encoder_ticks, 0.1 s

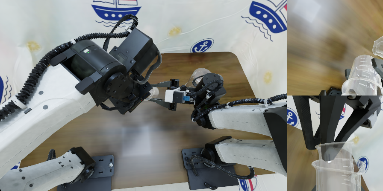R joints 17 80 11 69 -65 -32, 211 -8 177, 15 99 0, 84 -13 53, 40. L joints -46 71 70 -68 3 -82, 178 32 205, 21 -29 -93, 54 -76 36, 27. Camera -7 50 607, 43 -8 -90, -8 -100 5
2237,2963,2176,2831,1310,1683,40,1523,2854,2845,1269,2081,1118,27

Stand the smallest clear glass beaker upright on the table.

2234,2962,2177,2845,1312,1681,0,1523,2856,2839,1253,2080,1118,26
